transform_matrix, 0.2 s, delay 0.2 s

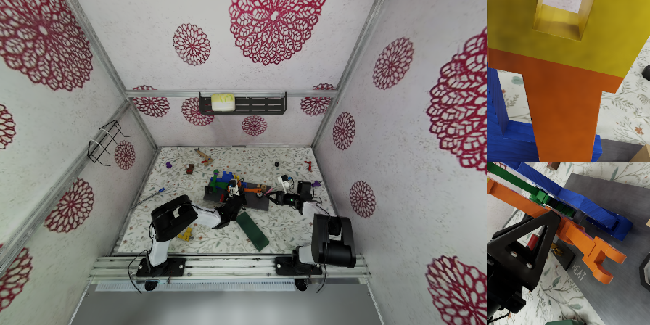R 293 -189 126, 37 87 -33, 42 -47 -78, 16. L 355 -47 99, 94 -23 -25, -17 -96 25, 17. Camera -118 -61 887, 64 -1 -77, -1 -100 0
right matrix: 0.827 0.418 0.375 0.293 -0.154 -0.472 0.868 -0.189 0.540 -0.776 -0.326 0.126; gripper: 0.016
left matrix: 0.294 -0.166 0.941 0.355 0.190 -0.955 -0.228 -0.047 0.937 0.246 -0.250 0.099; gripper: 0.017

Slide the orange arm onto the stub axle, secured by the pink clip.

right matrix: 0.827 0.419 0.374 0.293 -0.153 -0.473 0.868 -0.189 0.540 -0.775 -0.327 0.125; gripper: 0.000
left matrix: 0.294 -0.166 0.941 0.358 0.206 -0.951 -0.232 -0.045 0.933 0.262 -0.245 0.103; gripper: 0.000
